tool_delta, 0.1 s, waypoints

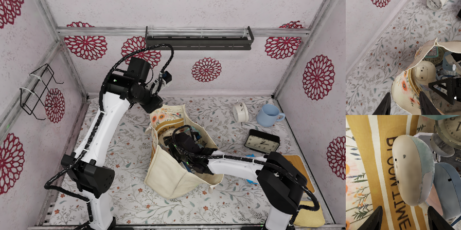R -15 766 467, -49 58 65, 38 82 -44, 63. L -62 570 538, 35 80 49, 64 18 -75, 41. Camera 891, 0 77 64, 100 0 0

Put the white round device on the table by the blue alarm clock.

R502510533497499498501 L500500500501500500501
